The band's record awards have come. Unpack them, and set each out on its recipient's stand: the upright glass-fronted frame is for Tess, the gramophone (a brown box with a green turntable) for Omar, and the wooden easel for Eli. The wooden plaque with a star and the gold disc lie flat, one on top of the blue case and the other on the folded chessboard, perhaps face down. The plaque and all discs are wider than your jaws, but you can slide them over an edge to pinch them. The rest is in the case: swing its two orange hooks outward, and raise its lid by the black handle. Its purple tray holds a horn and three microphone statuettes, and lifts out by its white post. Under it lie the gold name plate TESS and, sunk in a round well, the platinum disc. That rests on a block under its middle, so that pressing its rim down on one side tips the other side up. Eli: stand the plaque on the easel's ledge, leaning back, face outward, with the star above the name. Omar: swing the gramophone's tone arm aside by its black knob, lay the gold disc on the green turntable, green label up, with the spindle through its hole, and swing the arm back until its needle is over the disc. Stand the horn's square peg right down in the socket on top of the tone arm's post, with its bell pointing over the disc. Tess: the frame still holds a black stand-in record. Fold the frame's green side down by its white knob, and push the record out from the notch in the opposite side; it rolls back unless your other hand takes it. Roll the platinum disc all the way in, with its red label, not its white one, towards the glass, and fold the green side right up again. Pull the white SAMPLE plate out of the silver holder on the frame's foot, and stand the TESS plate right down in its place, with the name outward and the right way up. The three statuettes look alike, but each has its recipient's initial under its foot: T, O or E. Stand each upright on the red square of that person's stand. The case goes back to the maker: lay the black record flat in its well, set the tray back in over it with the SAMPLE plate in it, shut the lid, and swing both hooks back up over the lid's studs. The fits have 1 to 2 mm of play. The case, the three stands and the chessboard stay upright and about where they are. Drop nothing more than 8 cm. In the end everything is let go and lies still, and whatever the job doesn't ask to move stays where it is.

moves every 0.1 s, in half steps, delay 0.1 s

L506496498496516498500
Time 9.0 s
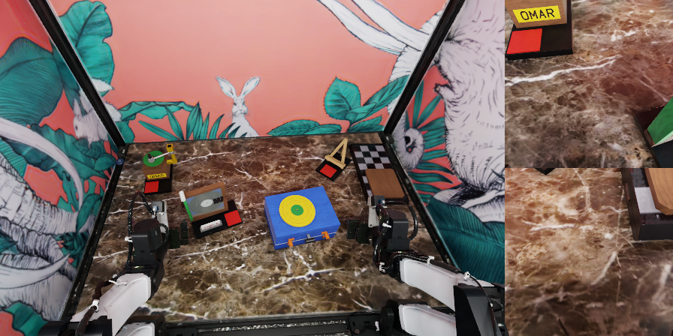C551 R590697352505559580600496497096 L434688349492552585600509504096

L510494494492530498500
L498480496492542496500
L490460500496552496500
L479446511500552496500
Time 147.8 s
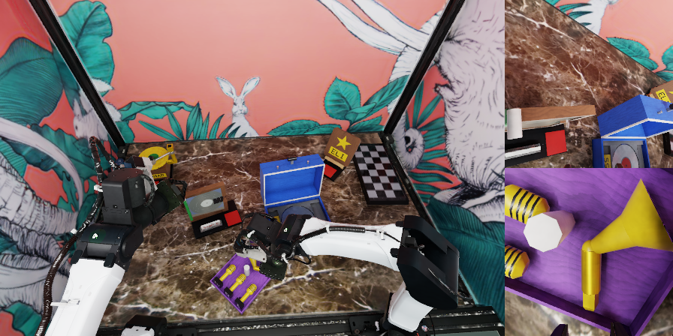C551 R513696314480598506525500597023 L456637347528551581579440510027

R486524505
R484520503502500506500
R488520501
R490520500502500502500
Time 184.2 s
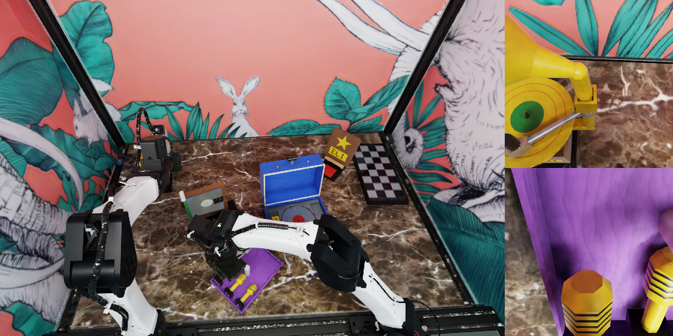C551 R477699310489598486576499435011 L430665399485554583599508512027

R524402505505498512490 L536438412474518509500
R538394506507496514490 L536450406470518509500
R552392504509494512490 L533468399466516508500
R562396501510492510490 L531476395463516510500
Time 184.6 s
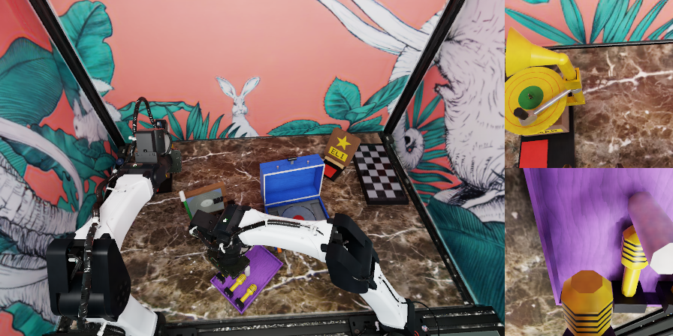C551 R481690309486598487576502436011 L436654388490561579599513503027

R562402503510494508490 L529476393461516510500
R562410503510494508490 L529472393463516512500
R562410505510492510490 L529472391463514512500
R564408507511490513490 L529478387463516512500
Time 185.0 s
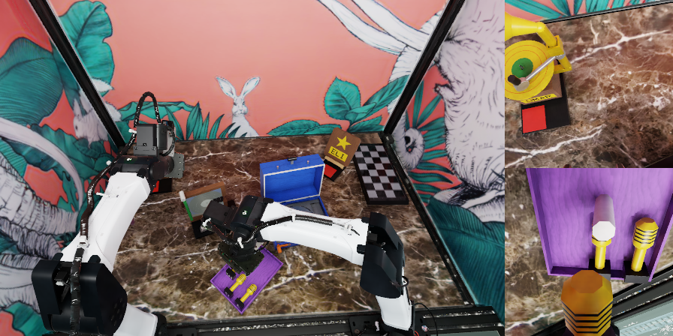C551 R489678308483598490578507437011 L442649376494572569598516493027

R564408509513490513490 L525482387463514512500
R567412517517488515490 L525488385461514512500
R569418525519488519490 L527492383461514514500
R571424531521486519490 L527494385461514514500
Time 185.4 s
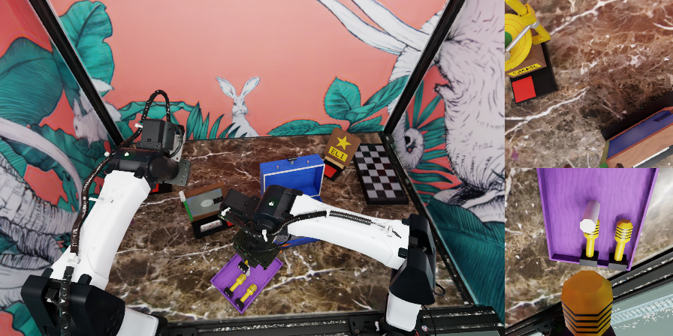C551 R497666309478597495579515441011 L449644364497581558597518481027

R570430541527484521490 L527506387461512514500
R568434549533482524490 L527516391461512514500
R564440551535482524490 L527524397461510514500
R557446559537482526490 L526536403461510512500
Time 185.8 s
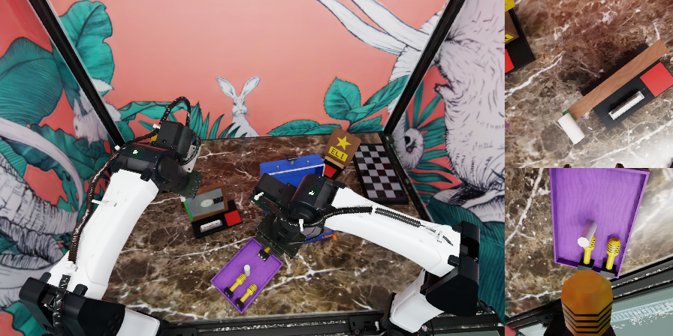C551 R510658314471596503580526446011 L457645351498590544593518467027

R549450562539480526490 L524544411461508512500
R547456564541480526490 L524556415461508514500
R526460547533482522490 L511550434467504513500
R526460549537482522490 L513556435467504513500
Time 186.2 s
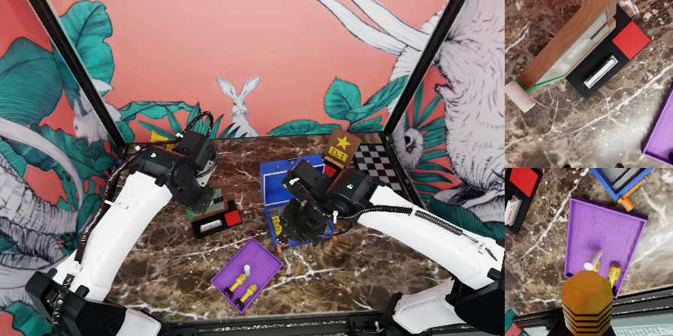C551 R520654322464592514580538454011 L465649341498595531589517457027

R532460555541480524490 L517560433467506511500
R541462562541482524490 L521564427465506510500
R545456568547482522490 L527570425465508510500
R539452570551480520490 L527572429465508510500
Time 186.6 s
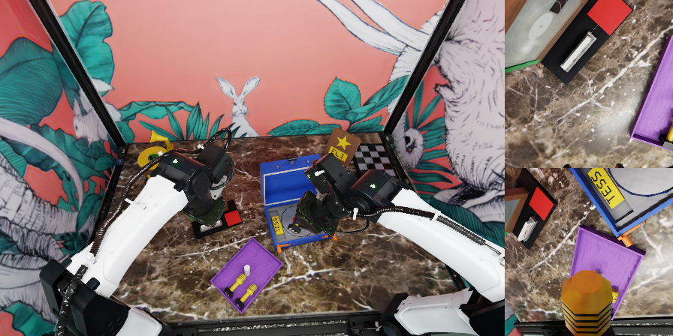C551 R529654330459588525579547462011 L470656334495598521585515450027

R533456566551478518490 L525568435468506509500
R537456570555480515490 L525570437470506509500
R537454572558482511490 L525570437470506509500
R531452565556482509490 L521564439472506509500
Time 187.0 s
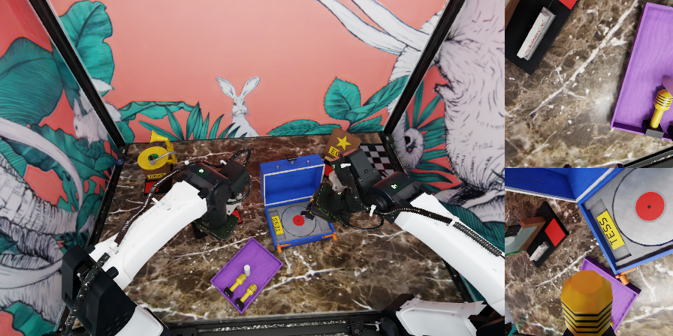C551 R538654339456582537579555473011 L477666327493599509581511443027

R535448570560484507490 L521566437470506509500
R539448574562484503490 L519568435469506511500
R535448566558486503490 L515560439471506511500
R537446568560488499490 L515562437469506511500
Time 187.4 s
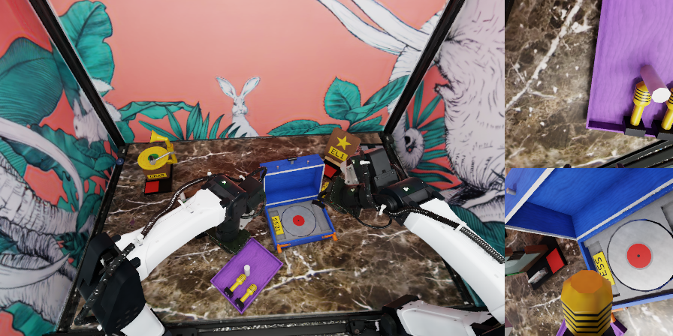C551 R547654348456575550581557485011 L483675320490599498577506437027

R541446570560488495490 L515564435469506513500
R543446566558490495490 L511562434469506513500
R545450572559494489490 L507562434469506515500
R545454574559494485490 L501558438471506515500
